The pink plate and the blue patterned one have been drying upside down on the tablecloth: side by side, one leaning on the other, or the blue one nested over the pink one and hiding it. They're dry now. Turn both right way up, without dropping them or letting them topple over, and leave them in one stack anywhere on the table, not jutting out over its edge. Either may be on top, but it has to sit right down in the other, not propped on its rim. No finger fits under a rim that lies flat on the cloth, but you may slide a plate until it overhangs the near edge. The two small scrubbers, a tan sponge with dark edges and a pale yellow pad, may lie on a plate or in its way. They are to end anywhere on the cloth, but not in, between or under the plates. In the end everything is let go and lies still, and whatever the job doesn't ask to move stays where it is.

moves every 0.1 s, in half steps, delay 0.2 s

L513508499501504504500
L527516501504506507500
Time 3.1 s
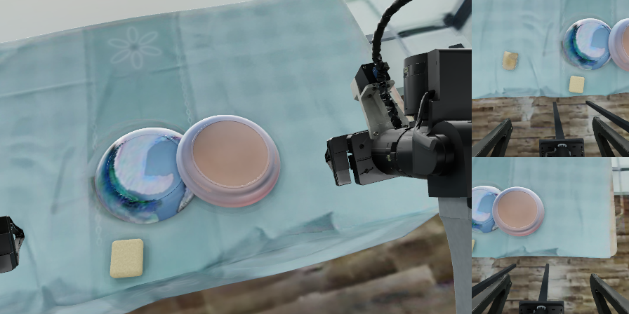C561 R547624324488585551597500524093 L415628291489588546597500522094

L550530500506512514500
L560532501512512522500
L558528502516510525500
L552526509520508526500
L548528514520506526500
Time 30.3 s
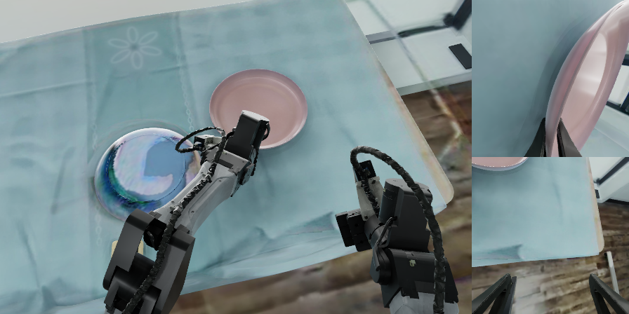C561 R562672317516573567591464518088 L508701373513573567515432572022

R513498504
R476504495502490501500 L499504498
R490504491 L497506497
R496512491 L497506495
R496514491 L497506495
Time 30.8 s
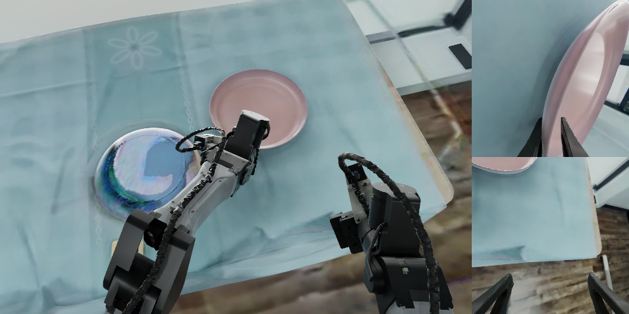C561 R563670319517572567591463517088 L508701374514572568515431571022

R496514491 L497506495
R484518485501496496500 L497504495
R469520477503492490500 L497504497
R445524466509488484500 L496496491495500503507
R441524460513490477500 L494488486495500503507
R451526461513494477500 L495484482493500502505
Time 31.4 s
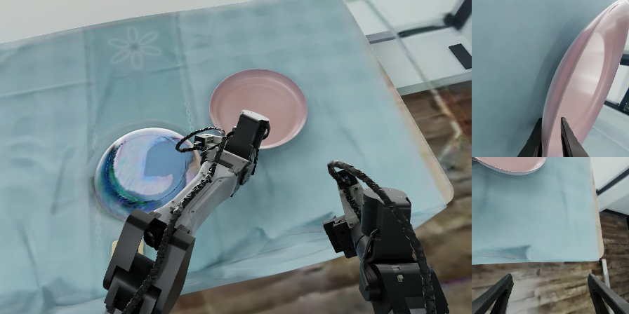C561 R556671317513570570588459524088 L508700374514572568515431571024

R462526460513500475500 L493468473493500502500
R466528459516504471500 L490454462491500504500
R471524463516504473500 L489446457491500504500
R475524464521504471495 L488428455491500502500
R478524467523506469495 L487416452493500502500
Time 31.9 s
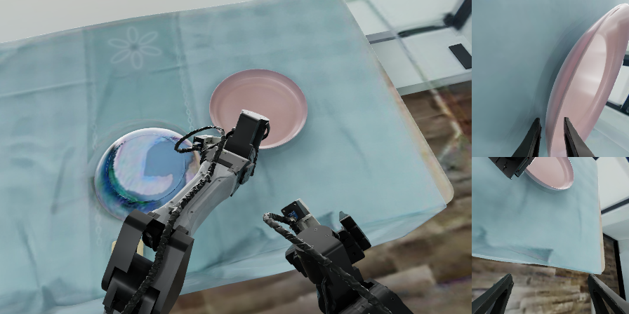C561 R538675309508562578575445536088 L507699371513575565516434573029

R482522470523504471500 L488426455493500502500
R479520471525504472500 L471430456491502508505
R476516474530502473500 L455436460488504513505
R479508479529500479500 L453452462487504515500
R479500486530498484500 L435462471486508521510
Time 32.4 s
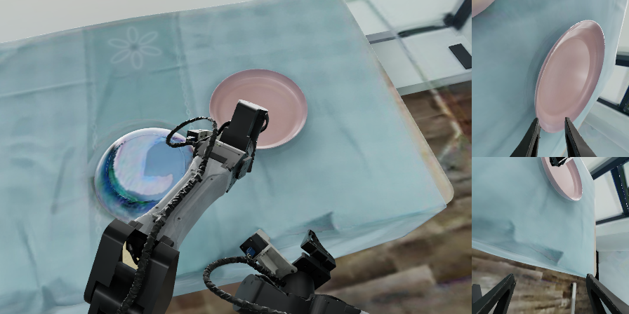C561 R527682302513554583558428538084 L505686367512576564516435574033

R474488488530498490500 L413466485484510527510
R463492485529492485500 L393466495483512530505
R480492490524494488500 L418464495489510524500
R486492492524494488500 L420478490486512527510
R484494491525490486500 L421488484481516530510
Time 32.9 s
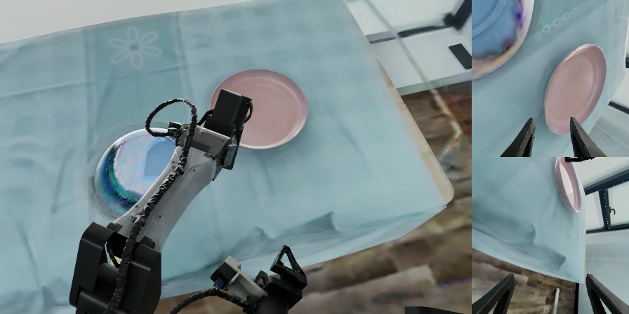C561 R518686297513543589545417534084 L491682367504581558525443578043

R471502485525486478500 L407486490480516534506
R484496491522488481500 L421492492484512527500
R483494493522488481495 L410514489481510532511
R483496493524486480495 L407534484473512536511
R474504488524482474500 L399532488472514540506
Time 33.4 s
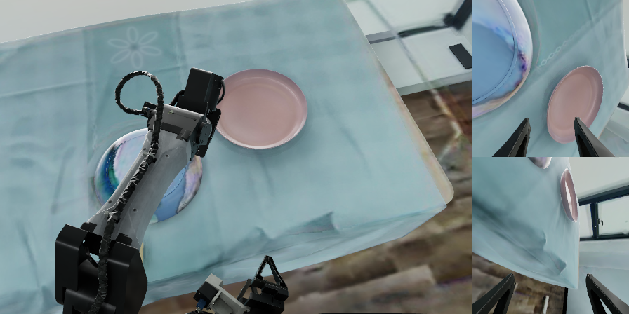C561 R512689295510535593535411530082 L479676369498584555536450578057

R485498494521486479500 L416524488479512531500
R487496496521484479500 L409524484478510533510
R485496496523484477500 L407526484476512535510
R476506491525480472500 L399524490474514538506
R483502493521482477500 L416524488478510533500
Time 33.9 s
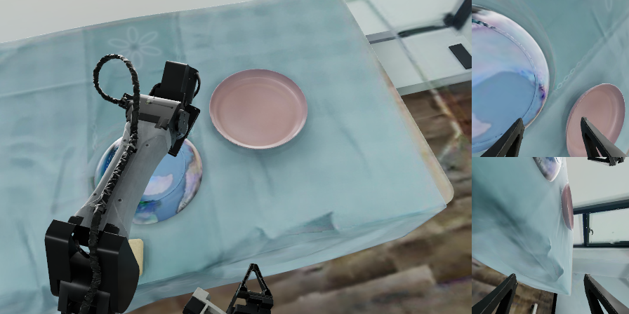C561 R506693292505527596522406526079 L465678370488587548548463580072

R488498497520484481500 L411528485476510535510
R490498497520484481500 L407528484473512536510
R487504496519482476500 L403528489475512537505
R490500497516486480500 L417526485477508531500
R494496498515488485500 L423526480477508529507
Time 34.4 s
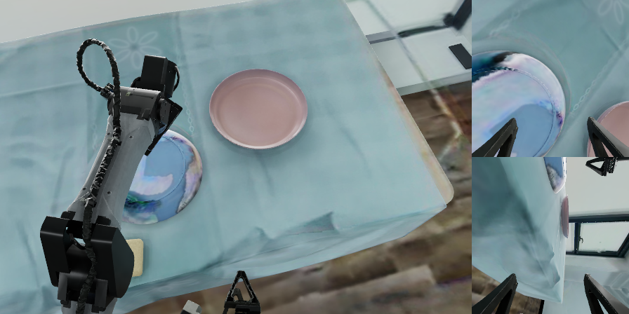C561 R502698290500520598510403520079 L450680373476587543557476579082

R496494501514488487500 L435522481478508525507
R500496500515488485500 L440520485480508526500
R502494501513490485500 L442518485481506522500
R506494500513490485500 L449520483482506520500
R506490500512492487495 L455518481482504518500
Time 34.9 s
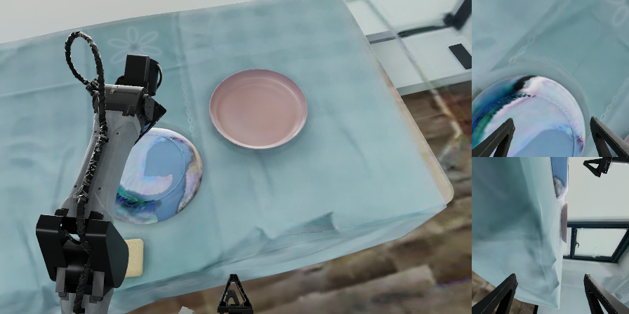C561 R499700290497518598506402518079 L440682373468586539562488577089

R508488500512492487495 L459518482485504516500
R510488503512494487500 L463518485485504516500
R510488503512494489500 L461518485485502515500
R508486502510494488500 L463518485485502515500
R508486502510494488500 L465518484486500513500
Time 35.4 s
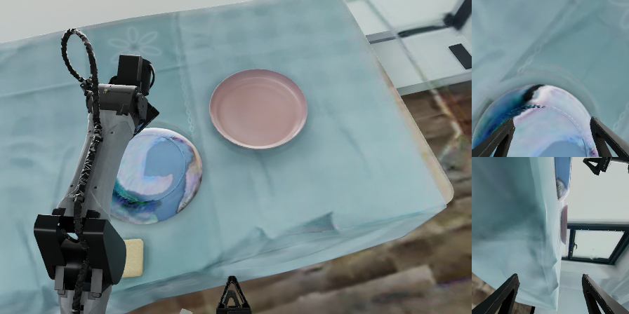C561 R499701290496517598504402517075 L436683373465586538565493576089

R510486503509494490500 L470516483486500513500
R510486503509494490500 L474514482488500511500
R512484501511494491500 L476514481488500511500
R514484502511496491500 L478514481487500509500
R514482502511496491500 L480506484490500507500
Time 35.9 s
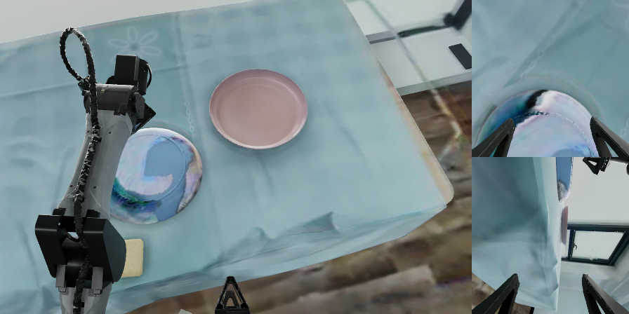C561 R498701290495517598503402517075 L434685373463586536565496576089

R514484502510496488500 L480504484491500508500
R514484502510494488500 L480510482490500507500
R514484502510494488500 L479512479490498507500
R514484502510494488500 L480504484491498508500
R514484502510494488500 L480504484491498508500
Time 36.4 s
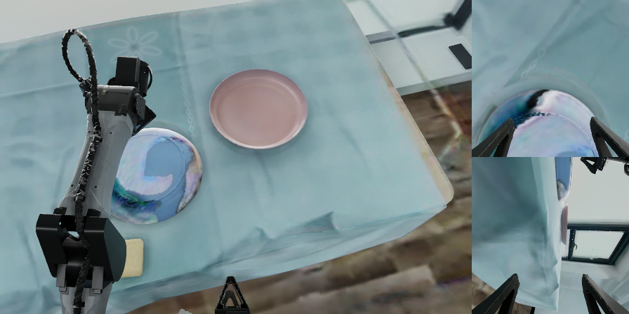C561 R498701290496517598504402517075 L434685373463586536566497575089

R514484502509494490500 L480504484491498508500
R514482502509494490500 L480504484491498508500
R514482502509494490500 L480502484491498508500
R514482502511496491500 L482504484492500506500
R512482501510496493500 L487504488495500505500
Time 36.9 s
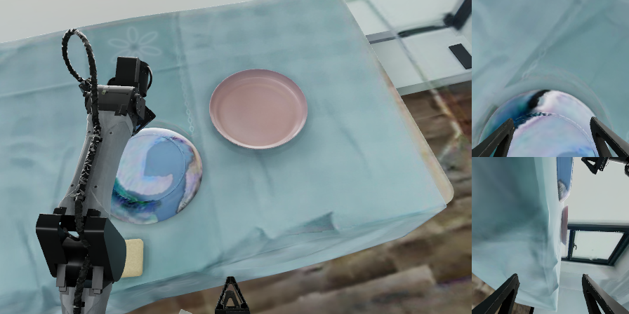C561 R498701290495517598503402517075 L433685373461585535565499576089

R512482501511496491500 L492504491
R514482502510494488500 L495498495
R516482502510494488500 L497492497
R516484502510494488500 L497492497
R514482502509494490500 L497492497
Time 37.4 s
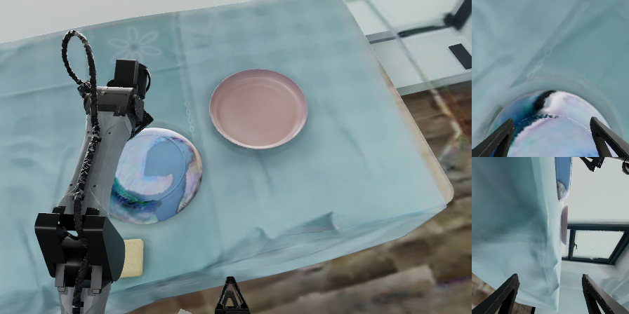C561 R498701290496517598504402517075 L431687372460586533565501576089

R512482501509494490500 L497492497
R512482501509494490500 L497492497
R512480501509494490500 L497492497
R512480501510494493500 L497492497
R512480501510496493500 L497492497
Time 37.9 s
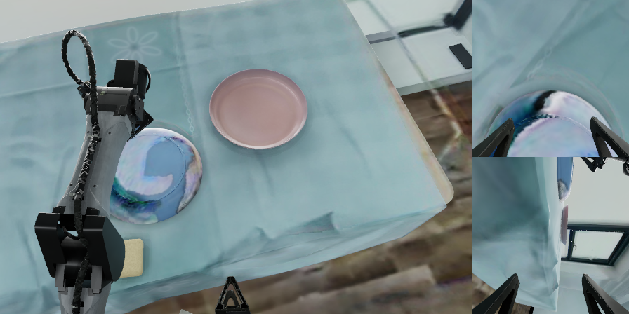C561 R498701290496517598503402517075 L431687372460586533565501576089

R512480501510496493500 L497492497
R512480503509494490500 L484496499501498502500
R514482502510494488500 L472502502503494505500
R514482502510494488500 L448516508504488507500
R512480503510496493500 L428528513507484510500
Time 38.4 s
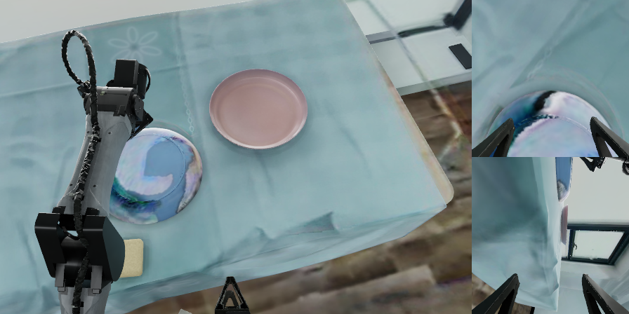C561 R498701290496517598503401517075 L431687372460586533565501576089

R512480503510496493500 L439530510505486510500
R512480503509494492500 L447554510502488509500
R512482501509494490500 L458568515500490506500
R512480501509494490500 L473580515501494504500
R510480503510496493500 L478584510
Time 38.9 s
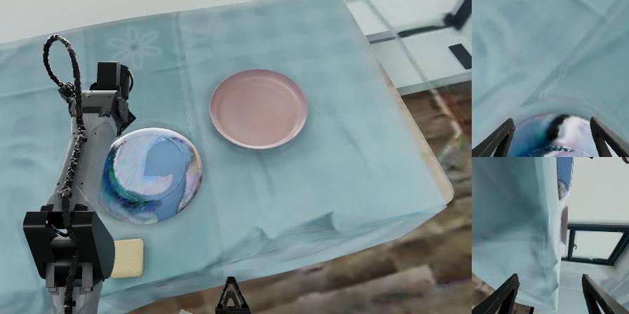C561 R499702290495517598503402517075 L419690374453582533558501581089

R510480503510496493500 L494562500
R510480503510496493500 L507542498
R512480501509496490500 L529524485502500499500
R514480502509496490500 L546504476501502496500
R514482502509496490500 L566504457494500492500
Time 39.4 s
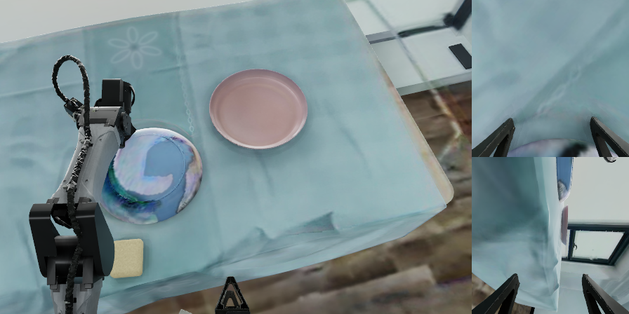C561 R498701290496517598504402517075 L417702374451581531556502583089

R512482501509494490500 L586504446489502488500
R512482501509494490500 L578504454489504488500
R512482503509494490500 L584506445485504485500
R514482502509496490500 L587508437483504480500
R514480502511496491500 L575508442485502481500
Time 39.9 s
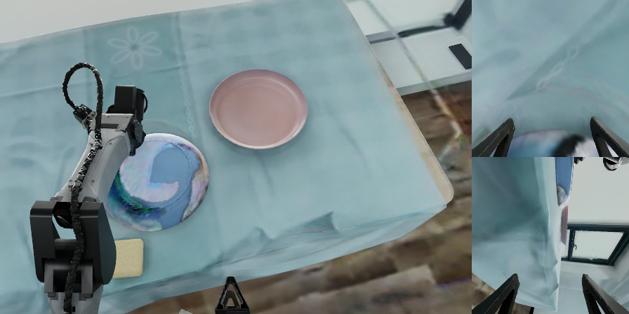C561 R498701290495517598503402517075 L426701368453583531556500583089

R512480501510496493500 L587510437483502479500
R512482501509494490500 L592510433481502478500
R514482502510494488500 L582512438483500480500
R514484502510494488500 L590512434481502478500
R514482502509494490500 L594512427482500476500
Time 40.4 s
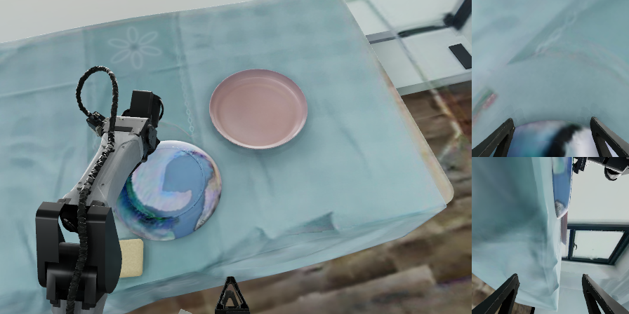C561 R498701290496517598504402517075 L436701362458586528556501583089

R514482502509494490500 L579512433483500479500
R514482502509494490500 L587512429481500478500
R512480503510496493500 L594512425480500476500
R510480503510496493500 L580514431481500478500
R510480501510496493500 L588514423480500476500
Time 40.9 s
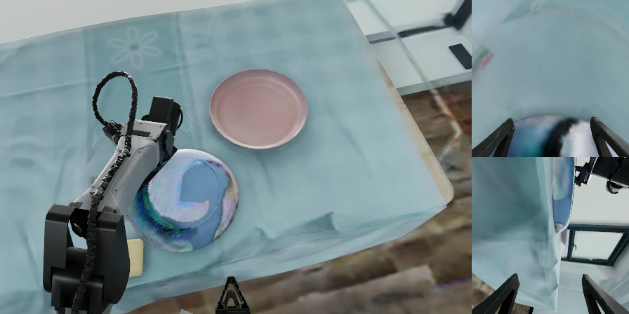C561 R498701290495517598503402517075 L447701356463589525556500583089

R512480501509496490500 L593514421478500475500
R514482502510494488500 L581512427479498477500
R516484502510494488500 L581510427479500477500
R516484502510494488500 L577508428481498478500
R514482502509494490500 L570506430481498480500
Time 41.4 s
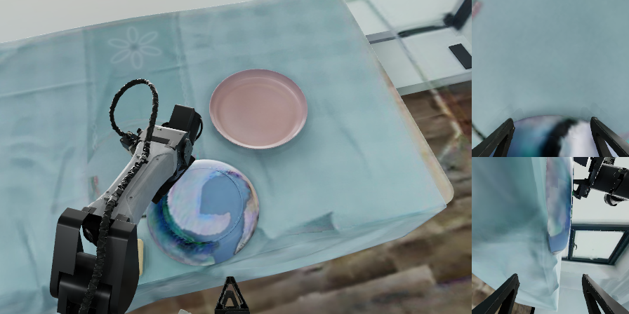C561 R498701290496517598504402517075 L459702348470593520557500582089

R514482502509494490500 L559504440482498482500
R514482502509496490500 L553502444484498483500
R512482503509496492500 L546500447485498485500
R512480503510496493500 L543500450487498488500
R512482501509496490500 L543498452487500488500
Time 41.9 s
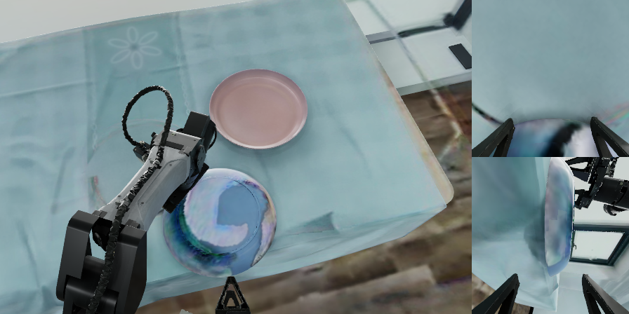C561 R498701290496517598503402517075 L466703343476596517556500583089

R512482503509496492500 L541498451487500488500
R512482503509494490500 L534498455489500488500
R512482501509494490500 L533496457488500490500
R514482502509496490500 L535496458488500490500
R512480501510496493500 L534496460488500490500
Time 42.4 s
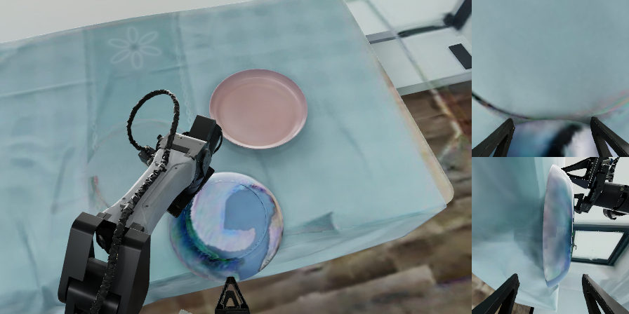C561 R498701290495517598503402517075 L469703341478596515556500583089

R512480503510496493500 L532496461488500490500
R512480503509496490500 L527496462488500490500
R514482502509494490500 L524496465490500491500
R514482502509494490500 L523496465490500493500
R514482502509494490500 L523496465490500493500
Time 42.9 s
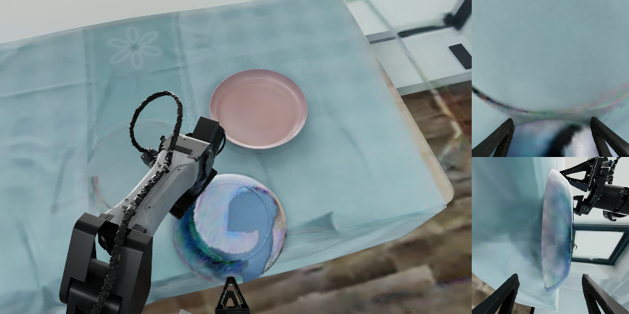C561 R498701290496517598504402517075 L471703340479597514556500583089

R512480501509496490500 L523496465490500493500
R512480503511496491500 L523496465490500491500
R512480503510496493500 L523496465490500491500
R512482501509496490500 L523496465490500493500
R514482502509494490500 L522496467490502493500
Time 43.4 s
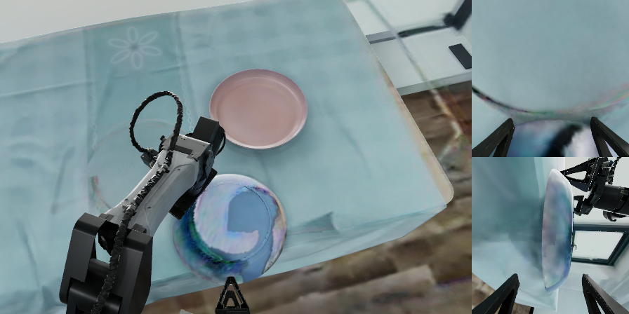C561 R498701290496517598504402517075 L471703340479597514556500583089

R514482502509494490500 L522496467490502493500
R514482502509494490500 L522496467490502493500
R512482501509496490500 L522496467490502493500
R512480503509496492500 L522496467490502493500
R512480501509496492500 L519496468491502493500
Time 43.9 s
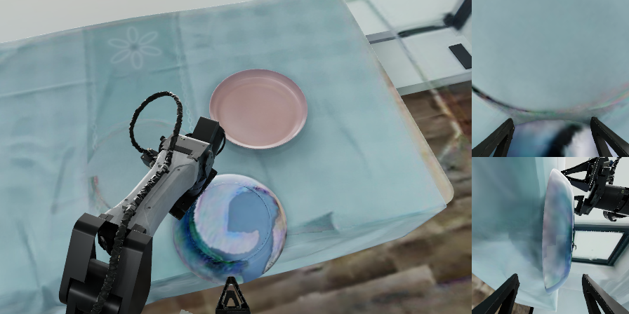C561 R498701290495517598503401517075 L471703339479597514556500583089

R512482501509496490500 L511496476493500496500
R512482501509496490500 L504498487
R512482503509496490500 L498498493
R512482501509494490500 L495498495
R514482502509494490500 L495498496
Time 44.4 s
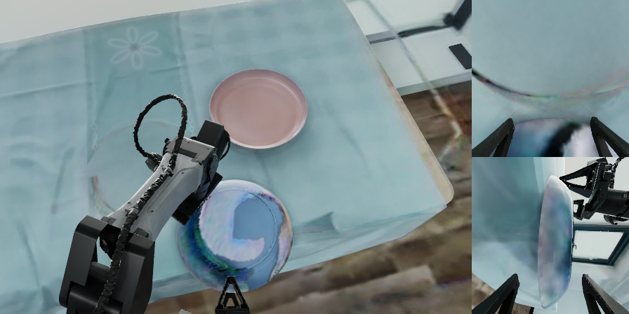C561 R498701290496517598504402517075 L474703336483598511557501582089

R514482502509496490500 L495498496
R514482502509496490500 L495498496
R512482501509496492500 L495498496
R512482501509496490500 L495498496
R512482501509496490500 L495498496
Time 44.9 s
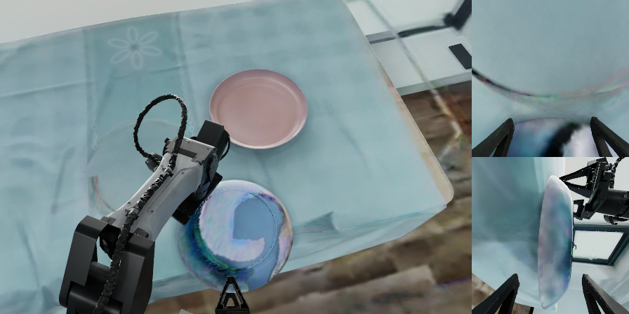C561 R498701290496517598503401517075 L474703336483598511557501583089

R512482501509494490500 L495498496
R514484502509494490500 L496498499
R514484502509494490500 L496498501
R514482502509496490500 L496498501
R512482501509496490500 L498498501
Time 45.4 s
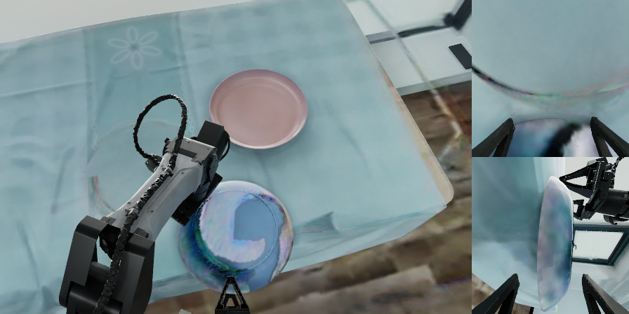C561 R498701290496517598503401517075 L474703335483598510556502583089

R512482501509496490500 L497498503
R512482501509494490500 L497498503
R514482502509494490500 L497498503
R514484502509494490500 L497498503
R514482502509496490500 L497498503
